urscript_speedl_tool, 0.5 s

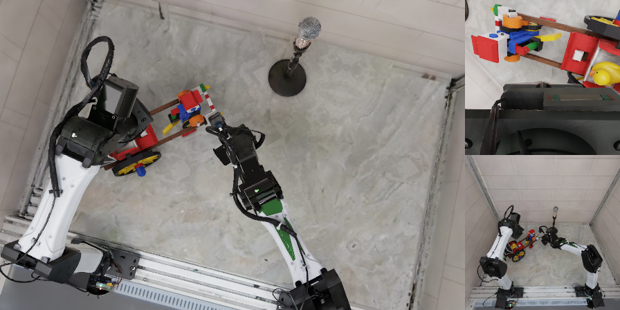R -22 976 204, -37 57 74, -84 14 -53, 0. L -213 875 205, 14 92 37, -77 34 -55, 0. Camera 1139, 0 99 13, 100 0 0

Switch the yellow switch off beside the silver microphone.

speedl(in_tool([0.000, 0.000, 0.000, 0.00, 0.00, 0.00]), a=5) # right
rq_move(255) # right
speedl(in_tool([-0.098, 0.050, -0.036, -0.07, -0.06, -0.28]), a=5) # left
rq_move(255) # left
